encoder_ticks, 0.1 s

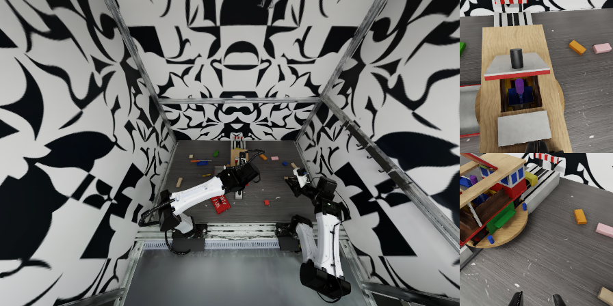R joints -22 33 40 -48 -47 -31, 214 -260 241, 75 48 -46, 53 -85 0, 20. L joints -64 87 84 -45 -38 -41, 264 0 278, 76 -20 -61, -19 -98 8, 0. Camera -116 79 904, 62 -1 -78, -1 -100 1
1800,2425,2505,1505,1517,1690,20,1324,3041,3000,1535,1619,1584,0

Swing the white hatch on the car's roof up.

1800,2425,2505,1505,1517,1690,20,1337,3088,2907,1693,1495,1586,0
